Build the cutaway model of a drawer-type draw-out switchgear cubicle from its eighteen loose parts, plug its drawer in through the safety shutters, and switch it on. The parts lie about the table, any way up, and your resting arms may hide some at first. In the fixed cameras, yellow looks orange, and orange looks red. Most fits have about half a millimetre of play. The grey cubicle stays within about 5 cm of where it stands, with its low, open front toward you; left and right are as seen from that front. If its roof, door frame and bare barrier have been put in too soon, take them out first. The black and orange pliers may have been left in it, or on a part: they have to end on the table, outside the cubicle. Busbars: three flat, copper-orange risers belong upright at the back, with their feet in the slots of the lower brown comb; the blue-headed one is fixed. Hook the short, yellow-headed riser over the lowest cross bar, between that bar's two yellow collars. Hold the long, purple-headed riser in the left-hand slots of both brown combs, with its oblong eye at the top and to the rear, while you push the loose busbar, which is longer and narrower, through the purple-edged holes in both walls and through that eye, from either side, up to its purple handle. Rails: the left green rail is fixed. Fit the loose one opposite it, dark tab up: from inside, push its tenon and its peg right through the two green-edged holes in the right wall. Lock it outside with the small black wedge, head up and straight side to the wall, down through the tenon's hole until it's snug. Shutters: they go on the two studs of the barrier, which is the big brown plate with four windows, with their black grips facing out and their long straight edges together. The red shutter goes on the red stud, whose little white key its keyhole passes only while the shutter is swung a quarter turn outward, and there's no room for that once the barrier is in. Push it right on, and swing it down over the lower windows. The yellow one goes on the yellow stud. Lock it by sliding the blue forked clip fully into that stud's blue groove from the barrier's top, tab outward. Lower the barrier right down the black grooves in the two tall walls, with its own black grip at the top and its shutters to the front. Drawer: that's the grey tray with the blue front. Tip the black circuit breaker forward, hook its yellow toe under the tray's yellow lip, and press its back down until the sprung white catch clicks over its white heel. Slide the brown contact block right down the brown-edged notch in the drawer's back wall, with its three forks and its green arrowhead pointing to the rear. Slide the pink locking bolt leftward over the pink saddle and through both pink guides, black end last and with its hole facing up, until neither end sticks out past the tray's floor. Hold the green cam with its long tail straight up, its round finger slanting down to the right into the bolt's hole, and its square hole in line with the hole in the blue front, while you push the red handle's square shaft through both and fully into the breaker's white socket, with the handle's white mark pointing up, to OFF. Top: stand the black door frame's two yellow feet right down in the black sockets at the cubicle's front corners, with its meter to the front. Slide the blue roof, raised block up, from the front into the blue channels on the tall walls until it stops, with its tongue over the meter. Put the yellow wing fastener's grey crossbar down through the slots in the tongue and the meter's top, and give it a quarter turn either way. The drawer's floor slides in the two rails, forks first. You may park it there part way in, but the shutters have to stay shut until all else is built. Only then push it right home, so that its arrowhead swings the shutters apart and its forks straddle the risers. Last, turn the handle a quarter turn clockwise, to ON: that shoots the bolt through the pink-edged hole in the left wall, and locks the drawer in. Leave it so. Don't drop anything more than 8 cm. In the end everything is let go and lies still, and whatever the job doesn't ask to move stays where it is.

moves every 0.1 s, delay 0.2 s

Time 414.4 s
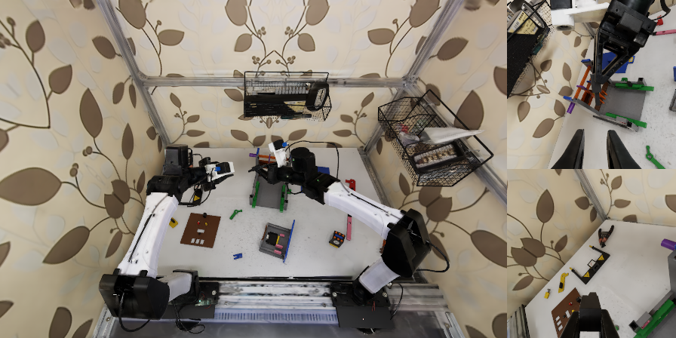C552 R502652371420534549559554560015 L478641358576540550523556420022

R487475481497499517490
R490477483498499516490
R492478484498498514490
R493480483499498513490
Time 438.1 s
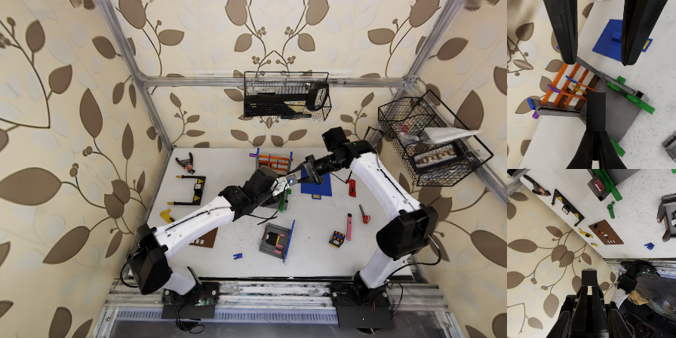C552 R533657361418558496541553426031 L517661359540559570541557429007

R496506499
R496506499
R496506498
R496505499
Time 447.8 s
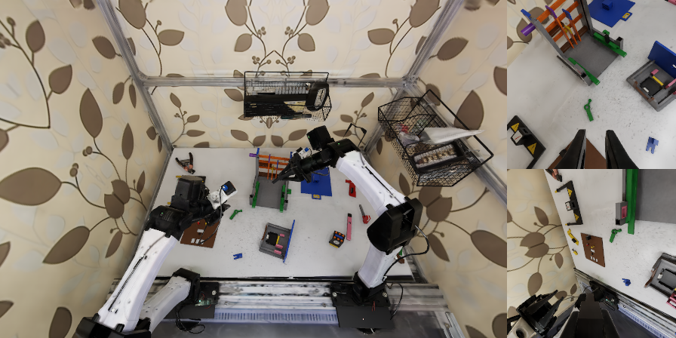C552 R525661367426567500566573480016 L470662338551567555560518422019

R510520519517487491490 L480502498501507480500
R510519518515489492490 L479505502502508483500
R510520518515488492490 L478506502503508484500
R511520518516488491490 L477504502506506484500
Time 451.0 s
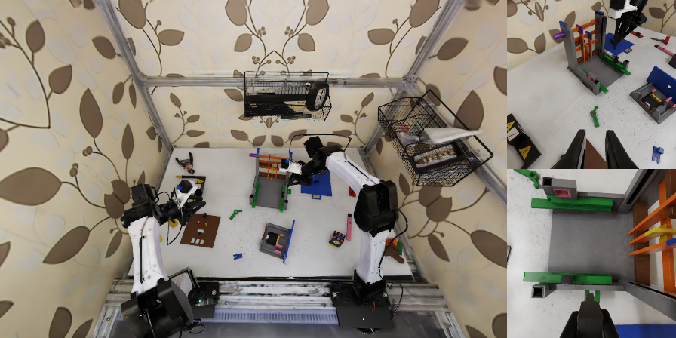C552 R538693383451586513516494598016 L451663342568544558564501423019

R506526503496502497490
R506522503496502497490
R506518503496502497490
R506518502496502497490
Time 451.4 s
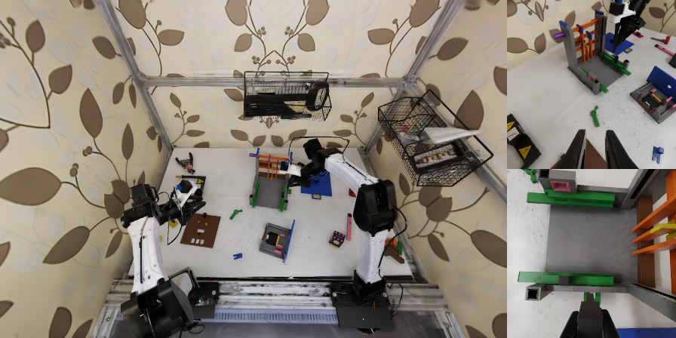C552 R538696383452586513516494599016 L451663342568544558564501423019

R506519502496502497490
R506519502496502497490
R505516502496502497490
R504510501497502498490
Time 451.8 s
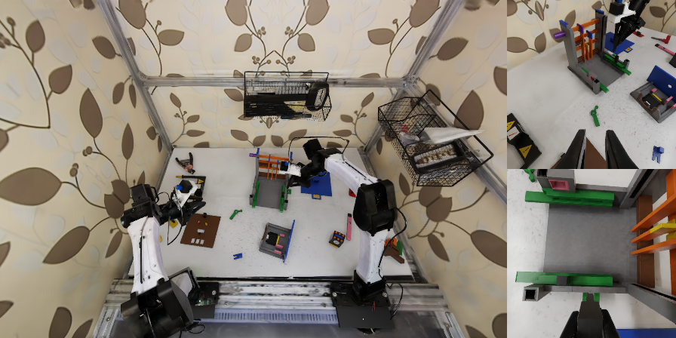C552 R538698383452587512516495599016 L451663342568544558564501424019

R503503501
R501498500
R500497500
R500497499
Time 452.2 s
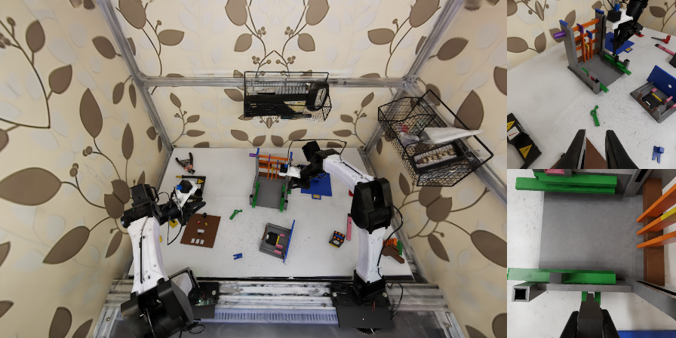C552 R539701384454588511517496599016 L451663342568544558564501424019

R500497499
R500497500
R500497500
R500497500
R500497501
R499497501
R499497501
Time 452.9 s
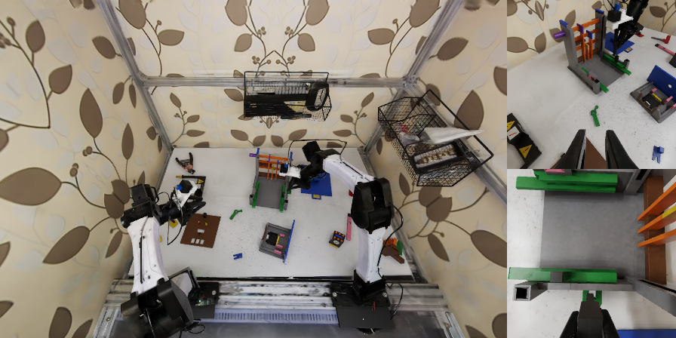C552 R539701383455588510517497598016 L451663342568544558564501424019

R499497501
R499497501
R499497501
R499498501
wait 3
R501501501
R501503502500501501490
R501505502
R501507502
R500508501
R500509500
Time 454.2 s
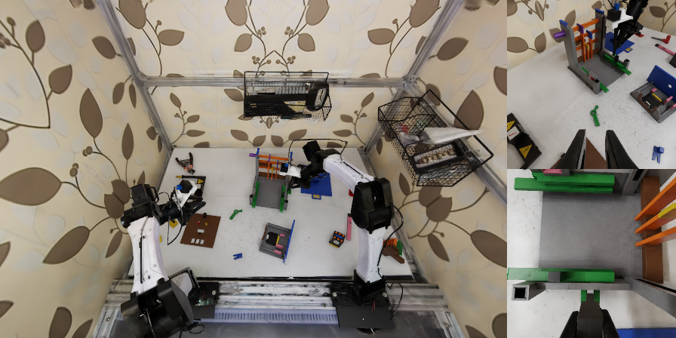C552 R540701384454588512518497598016 L451663342568544558564501424019

R500509499
R501510498
R501511497
R501511497
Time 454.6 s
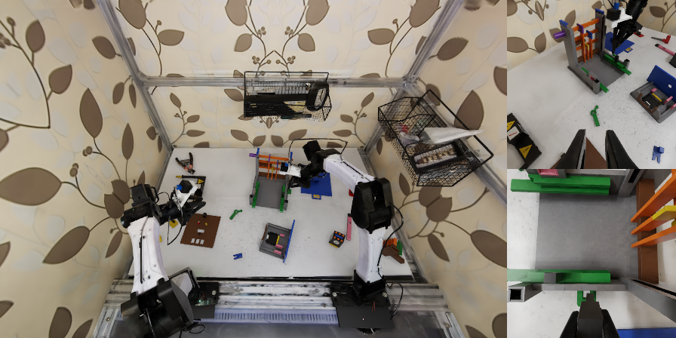C552 R540700385454588513518495598016 L451663342568544558564501424019

R500510497
R500508498
R500509498
R500509497
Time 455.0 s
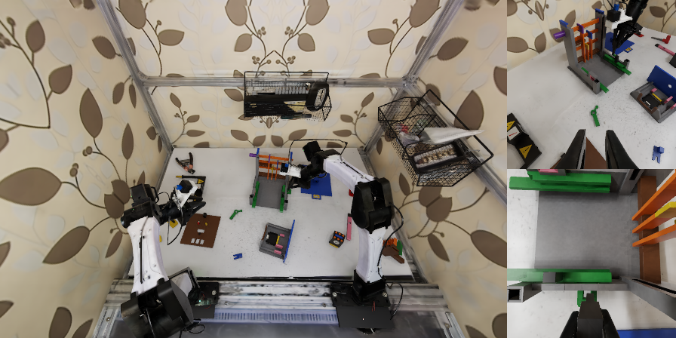C552 R540701385454588513518496598016 L451663342568544558564501424019

R500510497
R500510497
R500510497
R500510497
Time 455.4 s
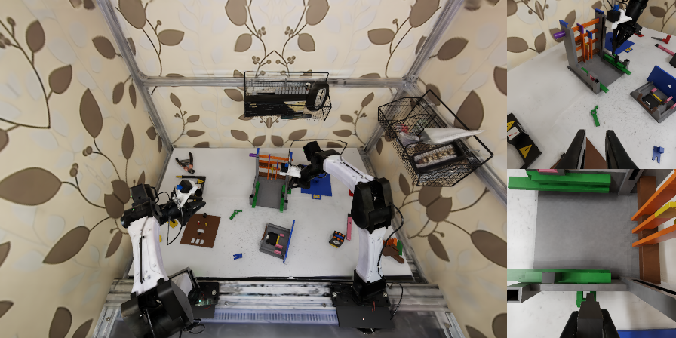C552 R540702385454588513518495598016 L451663342568544558564501424019

R500510497
R500510497
R500513497
R499514497
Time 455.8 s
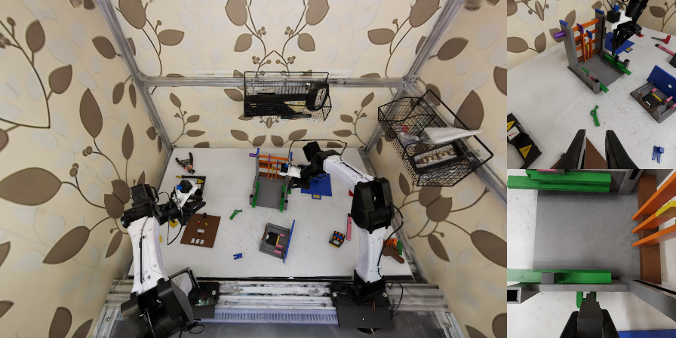C552 R540702385454588513518495598016 L451663342568544558564501424019

R499513499
R499513500
R499515501
R498515501
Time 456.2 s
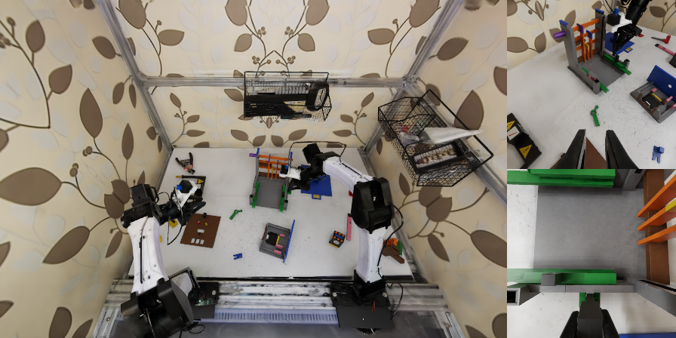C552 R540704384454588512518496598016 L451663342568544558564501424019

R498516501
R499516501
R499516500
R499514500
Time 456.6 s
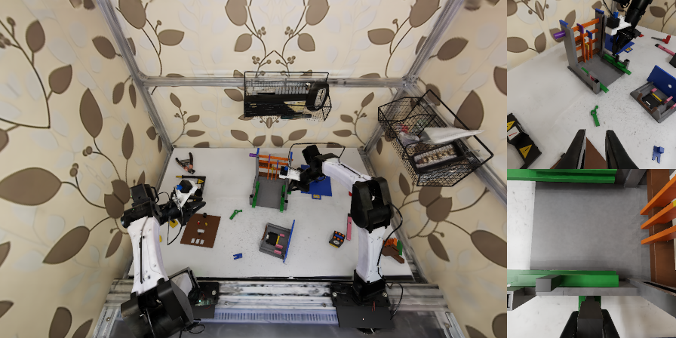C552 R540707384453588512519497598016 L451663342568544558564501424019

R499513500
R500514499498500498490
R502516498498500497490
R502515498498500497490
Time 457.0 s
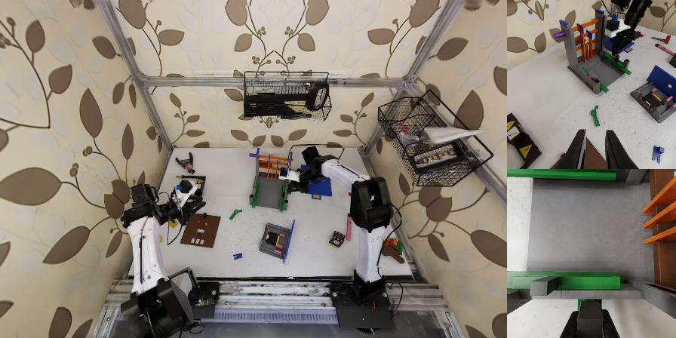C552 R539708384453587512519497598016 L451663342568544558564501424019

R503516496497500497490
R504518495496500496490
R504518495496500496490
R505519493495500495490
